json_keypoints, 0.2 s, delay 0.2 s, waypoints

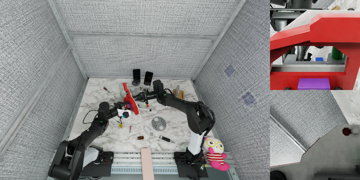R 348 66 211, -11 98 -18, -56 -21 -80, 16. L 294 113 195, 54 -82 -18, -56 -20 -80, 48. Camera -100 82 882, 62 -2 -79, 0 -100 2
{"right": {"points": [360.3, -51.1, 232.2, 357.6, 70.0, 225.2, 337.4, 62.6, 196.6]}, "left": {"points": [228.5, 211.8, 217.1, 274.7, 106.7, 168.2, 313.0, 120.2, 222.5]}}

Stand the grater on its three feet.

{"right": {"points": [361.4, -51.2, 232.6, 355.1, 68.3, 218.9, 343.9, 64.2, 202.9]}, "left": {"points": [228.5, 211.7, 217.4, 286.8, 111.0, 185.4, 300.9, 116.0, 205.3]}}
